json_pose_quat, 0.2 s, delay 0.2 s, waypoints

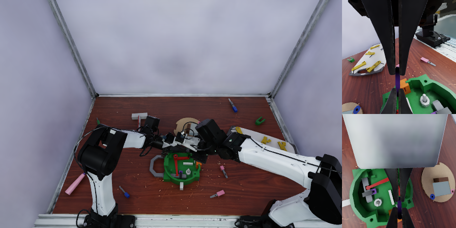R 255 -12 163, 38 51 -78, 92 -32 23, 5. L 272 9 126, -26 -95 -17, -92 30 -25, 5. Camera -155 47 862, 66 2 -75, 1 -100 -2
{"right": {"position": [0.255, -0.012, 0.163], "rotation": [0.092, -0.746, -0.575, -0.322], "gripper": 0.005}, "left": {"position": [0.272, 0.009, 0.126], "rotation": [0.456, 0.383, -0.664, 0.452], "gripper": 0.005}}

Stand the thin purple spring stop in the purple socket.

{"right": {"rotation": [0.091, -0.747, -0.574, -0.323], "gripper": 0.000}, "left": {"position": [0.271, 0.009, 0.127], "rotation": [0.457, 0.382, -0.664, 0.452], "gripper": 0.032}}
